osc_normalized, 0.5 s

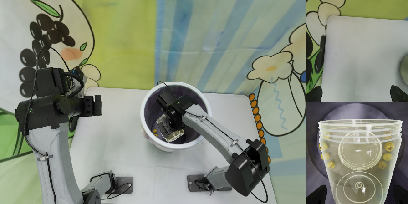R 232 -67 118, 2 -2 -100, 43 -90 3, 92. L 270 272 311, 50 0 -87, 0 -100 0, 92. Camera 13 38 820, 46 -2 -89, -2 -100 0

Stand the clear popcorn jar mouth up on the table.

[0.000, -0.003, -0.082, 0.000, 0.000, 0.000, -1.00, 0.000, 0.000, 0.000, 0.000, 0.000, 0.000, -1.00]
